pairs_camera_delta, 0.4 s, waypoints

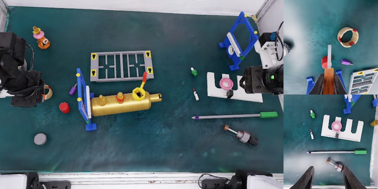R 310 -33 590, -5 4 100, 100 1 5, 52. L -321 8 663, -2 30 96, 1 -96 30, 14. Camera 724, 5 -44 -90

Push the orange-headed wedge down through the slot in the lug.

R: position x=+0 y=+0 z=+0 grip=+1 | L: position x=+88 y=-3 z=-13 rotation rx=-2.6 ry=+27.3 rz=-18.7 grip=-14
